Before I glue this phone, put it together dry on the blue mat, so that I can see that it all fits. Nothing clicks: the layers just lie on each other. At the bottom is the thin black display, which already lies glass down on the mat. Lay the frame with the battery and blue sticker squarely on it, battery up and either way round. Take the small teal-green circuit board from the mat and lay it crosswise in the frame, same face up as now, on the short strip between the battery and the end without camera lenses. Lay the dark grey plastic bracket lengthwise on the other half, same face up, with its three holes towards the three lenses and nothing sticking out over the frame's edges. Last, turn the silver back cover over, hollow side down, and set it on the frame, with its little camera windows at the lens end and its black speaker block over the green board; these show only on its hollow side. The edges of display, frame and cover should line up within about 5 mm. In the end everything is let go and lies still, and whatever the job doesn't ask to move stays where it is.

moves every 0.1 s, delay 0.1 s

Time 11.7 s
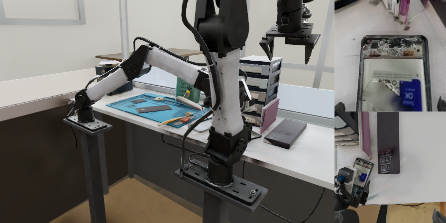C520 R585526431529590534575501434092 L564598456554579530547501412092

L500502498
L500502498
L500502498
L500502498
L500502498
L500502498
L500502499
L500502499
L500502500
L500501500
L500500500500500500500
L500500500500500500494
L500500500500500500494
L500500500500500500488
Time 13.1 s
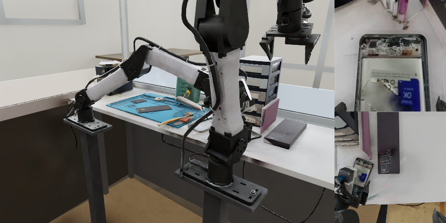C520 R585526431529590534575501434092 L564598455554579529547500412088

L500500500500500500488
L500500500500500500488
L500500500500500500488
L500500500500500500489
L500500500500500500494
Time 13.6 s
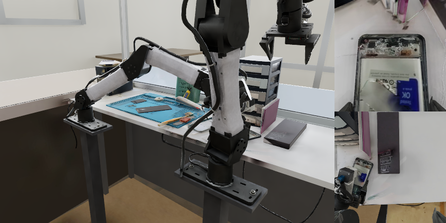C520 R585526431529590534575501434092 L564598455554579529547500412075

L500500500500500500494
L500500500500500500494
L500500500500500500504
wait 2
L501493499500500499500
L502485499499500498500
L502478499
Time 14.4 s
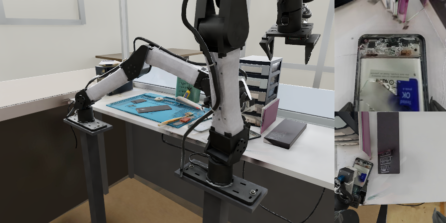C520 R585526431529590534575501434092 L563598455553579529547501412075

L503471499
L490460510499501496500
L477452521499501495500
L467450529499502496500
L470445532499502494500
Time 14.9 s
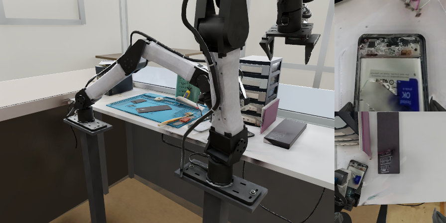C520 R585526431529590534575501434092 L556596458550582529546503411075

L472451531499502493500
L480465521500502495500
L479472520500502496500
L475475522500502496500
L468472528500502496500
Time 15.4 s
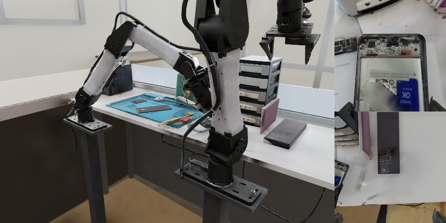C520 R585526431529590534575501434092 L546588468551581528545502411075

L480468522499502494500
L480468521499502494500
L475473522500503494500
L467477527500503496500
L478477521500502495500
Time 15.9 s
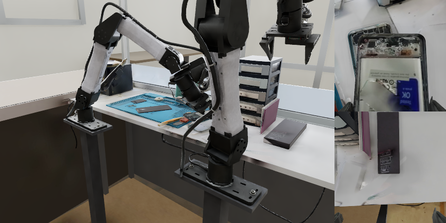C520 R585526431529590534575501434092 L534585477552581527544502410075

L479477521500502495500
L475480522500503495500
L467481527500503496500
L478480520500502495500
L478481519500503495500
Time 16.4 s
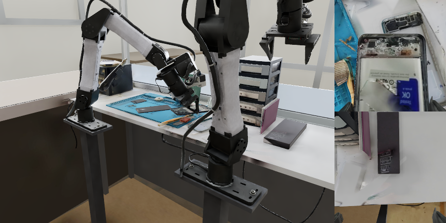C520 R585526431529590534575501434092 L523582487552581527544502410075

L474484520500503495500
L466486527501503496500
L478485519501503495500
L478486518501504496500
L474489520500504496500
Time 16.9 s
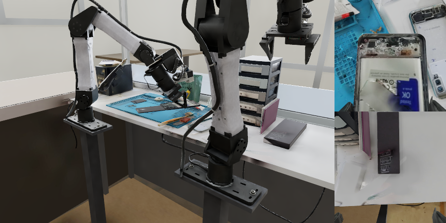C520 R585526431529590534575501434092 L512581496553581527543502410075

L467489526500503496500
L478488518501503496500
L479489516501505496500
L474493519500505496500
L467494525501504496500
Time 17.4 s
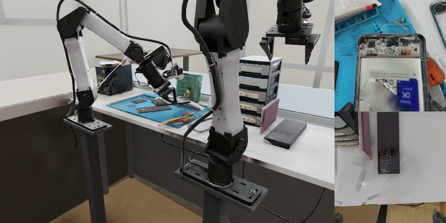C520 R585526431529590534575501434092 L502580505553581526543501410075

L478492516501505496500
L479494514501506496500
L475497517501506497500
L468498523501506497500
L479496514501506497500
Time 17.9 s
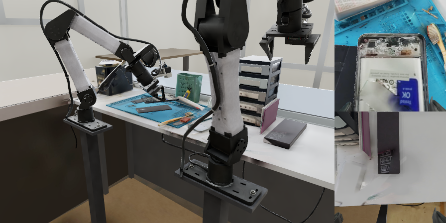C520 R585526431529590534575501434092 L490580516553581526543501410075

L479499511501508498500
L476503514500508498500
L470504519501507498500
L479502511501508497500
L487505506501509497500
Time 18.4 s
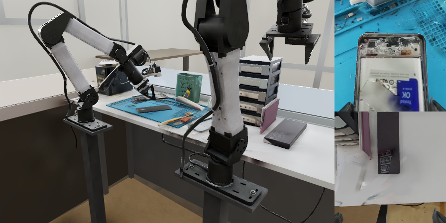C520 R585526431529590534575501434092 L479581527553581526544501410075

L491508505501509497500
L492509507501507497500
L494509506501507497500
L497506501501506497500
L502506497501506497500
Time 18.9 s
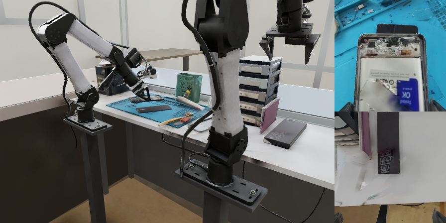C520 R585526431529590534575501434092 L474585532554581524540501408075

L505507496501505497500
L504508496500504497500
L503509495500503498500
L504508496500503497500
L505508496500503497500
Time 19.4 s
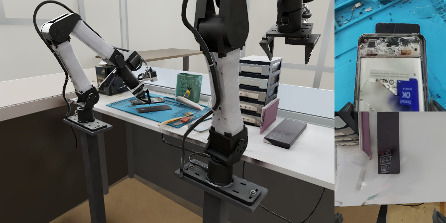C520 R585526431529590534575501434092 L476588533555580524538501408075

L503506495500503498500
L502503494500503498500
L502500495500502497500
L502500495500502497500
L501500494500502498500
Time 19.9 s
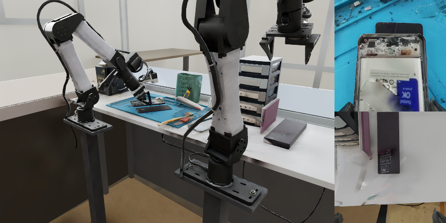C520 R585526431529590534575501434092 L476590533555580524538501408075

L501500494500502498500
L501500494500502498500
L501500495500502498500
L501500495500502498500
L501500495500502498500
L501499495500502497500
L501499495500502497500
L502498495500502497500
L502497496501502497500
L502497496501502497500
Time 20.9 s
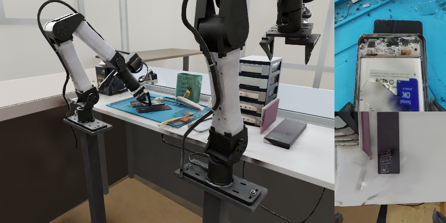C520 R585526431529590534575501434092 L476591532554581523538501407075

L502497496501502497500
L503496496501502497500
L503496497501502497500
L503496497501502497500
L503496497501502497500
L503496497501502497500
L503496497501502497500
L502497497500502498500
L501497497
L501497499
L501497499
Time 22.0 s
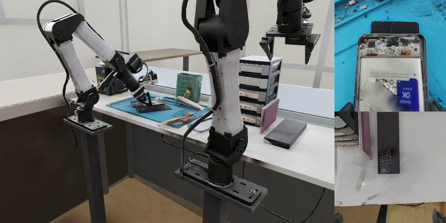C520 R585526431529590534575501434092 L476590532556580522537500407075

L500497499
L500497500
L512497504502501498500
L521497507503502497500
L525498510503501497500
L518497510
L516496511502498498500
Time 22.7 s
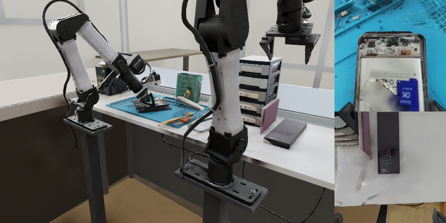C520 R585526431529590534575501434092 L481591532559578521533501406075

L515499511502498499500
L512500510
L506501508
L502500507502497500500
L500502505
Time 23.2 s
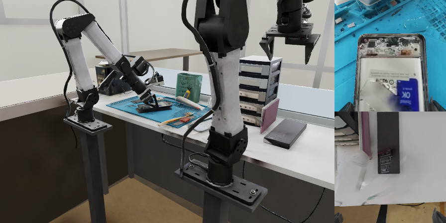C520 R585526431529590534575501434092 L485593533560577521533501405075

L497506503500498502500
L495510501499498503500
L494511500499498504500
L494511500499497503500
L496509501499497503500
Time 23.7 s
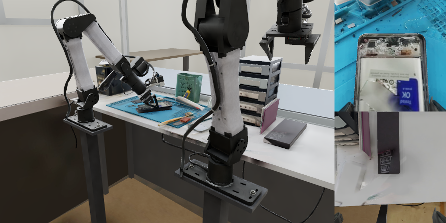C520 R585526431529590534575501434092 L485594533560577521533501406075

L496508502499498503500
L497506502499498503500
L497504503499498502500
L497504503500497502500
L498504503500498502500
L497504503500498502500
L497504503500498502500
L497503503500498502500
L497503503500497502500
L497503503500497502500
L497503503500498502500
L497503503
L497503503
L498503503
L498503503500498502500
L498503503
L498503503
L498503503
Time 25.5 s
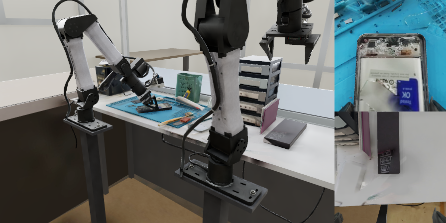C520 R585526431529590534575501434092 L484595532558578521533500406075

L498501503
L499501502
L499500502
L499501502
L499501502
L499501502
L499501502
L498500503500498501500
L498500504500497501500
L498500504500497500500
L499499504
L499500503
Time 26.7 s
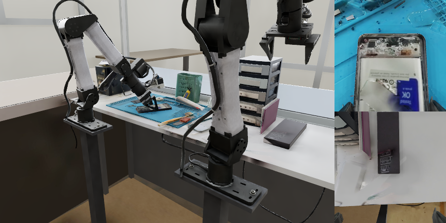C520 R585526431529590534575501434092 L484596533557579522534501406075

L499500502
hold
L499500502
L499500502
L499500502
hold
L499500503
L498499505500498500500
L498500504
L499500503
L500499502
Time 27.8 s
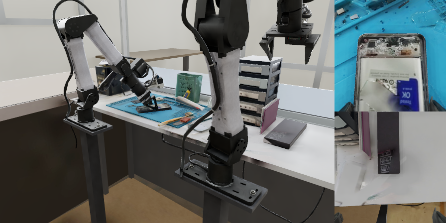C520 R585526431529590534575501434092 L483596533557579522536501407075

L500499502
L500499502
L500499502
L500499502
L500499502
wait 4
L500500500
hold
L500500500500500500518
L500500500500500500518
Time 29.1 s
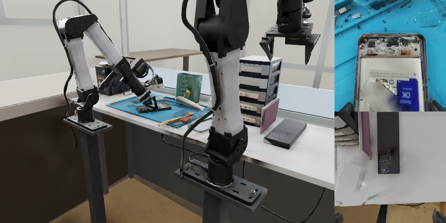C520 R585526431529590534575501434092 L483596534557579523537500407078

L500500500500500500510
hold
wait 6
L503491502501500499500
L506482505502500497500
L506474505502500497500
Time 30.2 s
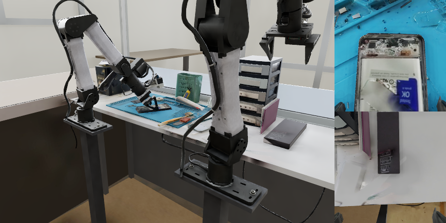C520 R585526431529590534575501434092 L483595534557579523537500407091

L505469504503500497500
L503466502502500497500
L502465501502500497500
L494471504501506502500
L486478507501512508500
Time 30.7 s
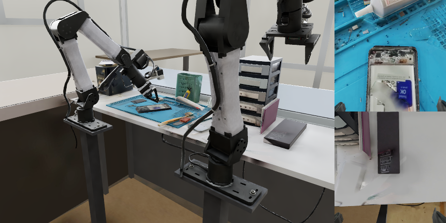C520 R585526431529590534575501434092 L483585535556579523537500407091

L478486509501518510494
L476491509502522510494
L472498508501525511488
L471501508500526512488
L471503509501527511488
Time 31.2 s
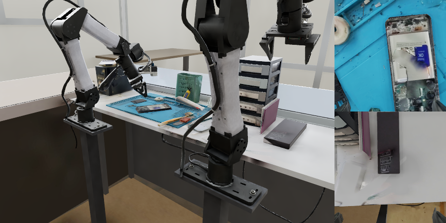C520 R585526431529590534575501434092 L470581540543590512524502403079

L471503511501527511488
L483503506501522506488
L485504506502521506488
L483505504501520508488
L482506505500517508489
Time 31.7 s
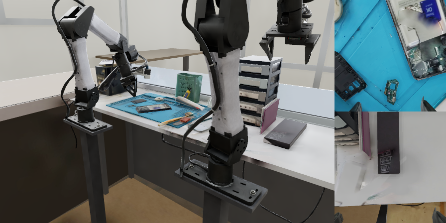C520 R585526431529590534575501434092 L459583544532595502500502400055

L485509505500517509494
L488510504500516509500
L492508502500513507500
L496508500500508504500
L500508499500505502500
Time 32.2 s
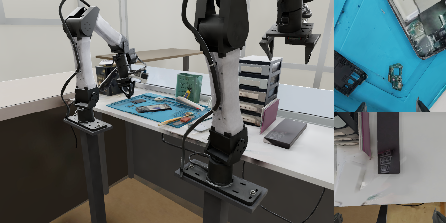C520 R585526431529590534575501434092 L454586546522598498484501401047

L502510497499503501500
L503512496499503501500
L503514494498503501500
L502515491497502501500
L501515489496502502500
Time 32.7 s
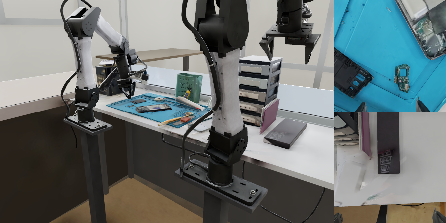C520 R585526431529590534575501434092 L454587548521598499483503402047

L500512489497502502500
L500510490497502501500
L500509490497502501500
L500508490497502501500
L500508490497502501500
L500508490497502501500
L500508490497502501500
L500508490497502501500
L500508490497502501500
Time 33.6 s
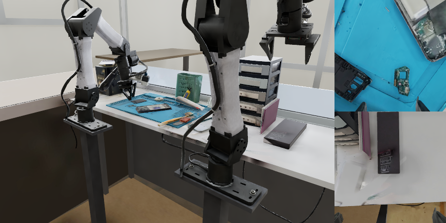C520 R585526431529590534575501434092 L455589548521598499482503402047

L500506492497501501500
L500504495
L500502497
L500502497
L500502497
L500502497
L500501498
L500501498
L501501498
L501501498
L501501498
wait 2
L504506496499500499500
L507510494499501498500
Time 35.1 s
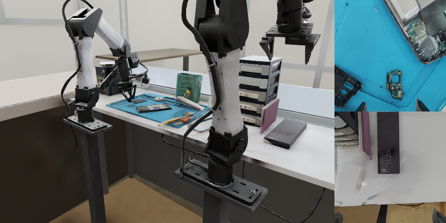C520 R585526431529590534575501434092 L455591546520598496481500402047

L507510494
L506509495
L505508497
L505508497
L504505497
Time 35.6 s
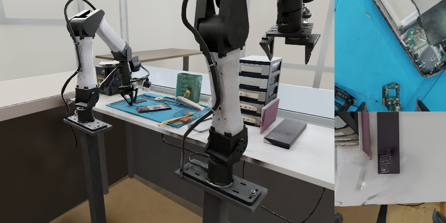C520 R585526431529590534575501434092 L456595544520598496479500402047

L503505498
L503505499
L501504500
L500502501499499500500
hold
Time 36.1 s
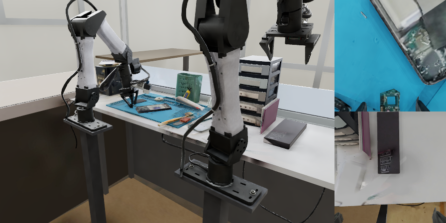C520 R585526431529590534575501434092 L457597544520598496479500402047

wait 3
L500501501500500500495
L500501501500500500495
L500501502500500500494
L501500503501500500494
L501500503501500500494
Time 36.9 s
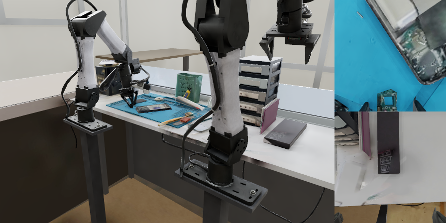C520 R585526431529590534575501434092 L456597543519598495479499402040

L501500504501500500494
L501500505502500500494
L501500506502500500494
L501500505502500500494
L501500506502500500494
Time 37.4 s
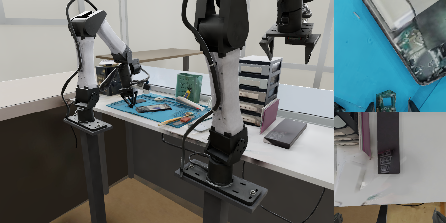C520 R585526431529590534575501434092 L456598543520598494480498402030

L501500506502500500494
L500500506502500500494
L500500506502500500494
L500500506503500500494
L500500506503500500494
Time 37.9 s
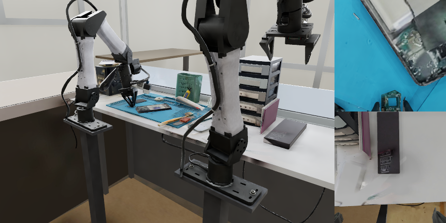C520 R585526431529590534575501434092 L457598542520598493480497402020

L500500507503500500494
L500500507503500500495
L500500507503500500495
L500500507503500500507
L500500507
L500500506
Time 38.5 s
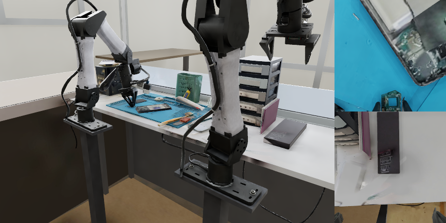C520 R585526431529590534575501434092 L457598542520598493480497402019

L500500506
L500500506
L500500506
L500500506
L500500506
L502493509504500499500
L504485512505500498500
L504478512505500498500
L504470512505500498500
L510466509505508499500
L516464508505516498500
L525467508505523498500
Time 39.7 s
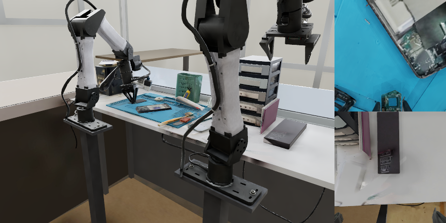C520 R585526431529590534575501434092 L458592544519598493477498403019

L530473505504526498500
L533481502503527499500
L534484500502527499500
L535485500501527499500
L536486501501527499500
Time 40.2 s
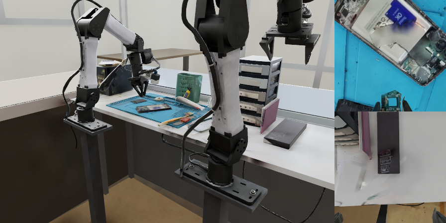C520 R585526431529590534575501434092 L470585545517598489448500415019

L537488500501528499500
L537490499501528499500
L536492498501528499500
L535493498501528499500
L533496497501528499500
